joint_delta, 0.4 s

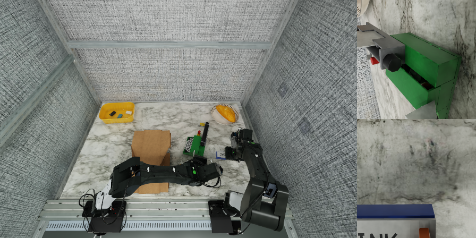R joints -15 70 42 -44 -9 -8, 248 -343 88, 33 7 -94, -7 -99 -10, 6. L joints -78 125 95 -29 -46 38, 221 -172 109, 78 -20 -59, -58 13 -80, 0. Camera -125 -52 873, 63 -1 -78, 0 -100 0

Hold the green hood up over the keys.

R504547499529576545494 L506501511484494507500
